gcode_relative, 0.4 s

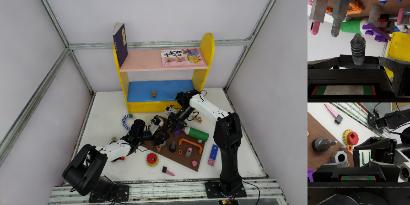R 279 -29 169, -43 65 -63, -8 67 74, 45. L 266 -1 146, 27 -91 -32, 91 35 -24, 60. Camera -118 62 877, 65 -1 -76, -3 -100 -2

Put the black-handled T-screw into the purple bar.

T1 G91 G1 X-5.4 Y7.9 Z-8.5 A0.0 B0.0 C0.0 S46.1
T2 G91 G1 X0.0 Y0.0 Z0.0 A0.0 B0.0 C0.0 S47.3
